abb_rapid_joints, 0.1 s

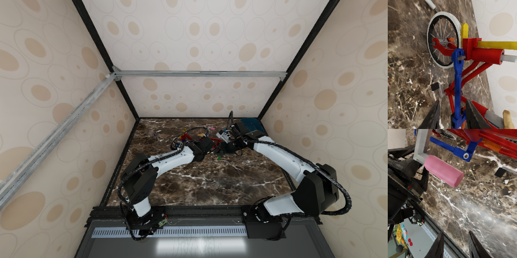R joints 23 88 70 -49 -36 14, 279 -80 182, 6 66 -75, 31 -72 -62, 31. L joints -50 103 74 -35 -44 -118, 353 70 145, 73 22 -65, 68 -28 67, 32. Camera -55 63 793, 65 -1 -76, -1 -100 1
T_ROB_R: MoveAbsJ [23.4,88.3,69.7,-48.8,-35.5,13.6], vmax, fine, tool0;
T_ROB_R: g_MoveTo 31.1;
T_ROB_L: MoveAbsJ [-50.0,103.2,73.6,-34.9,-44.3,-117.7], vmax, fine, tool0;
T_ROB_L: g_MoveTo 31.8;

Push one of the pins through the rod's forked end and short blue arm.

T_ROB_R: g_MoveTo 31.8;
T_ROB_L: MoveAbsJ [-49.9,101.5,74.3,-36.6,-44.5,-117.9], vmax, fine, tool0;
T_ROB_L: g_MoveTo 32.2;
